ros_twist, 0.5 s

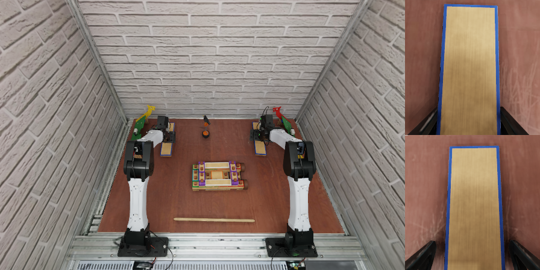R 589 -287 18, 56 -4 -83, -9 -100 -2, 89. L 578 276 14, 55 1 -84, 1 -100 -1, 63. Camera -118 65 903, 63 0 -78, 0 -100 0

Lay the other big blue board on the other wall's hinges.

right_twist: {linear: {x: 0.000, y: 0.002, z: 0.000}, angular: {x: -0.01, y: 0.00, z: 0.01}}
right_gripper: {position: 0.090}
left_twist: {linear: {x: -0.002, y: 0.001, z: -0.004}, angular: {x: 0.00, y: 0.02, z: 0.00}}
left_gripper: {position: 0.022}
